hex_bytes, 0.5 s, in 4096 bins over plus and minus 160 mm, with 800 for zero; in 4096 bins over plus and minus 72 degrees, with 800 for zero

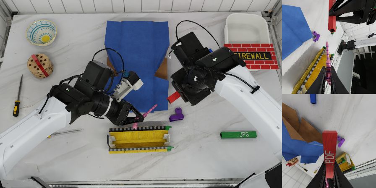R 123 678 307, -14 97 19, 58 24 -78, 19. L -7 686 226, 80 59 -11, 44 -70 -56, 14. Camera 846, 0 91 40, 100 0 0

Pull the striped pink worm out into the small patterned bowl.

8047FE8038047FE801FFF8CB5FB5FA8B08638D4E7F
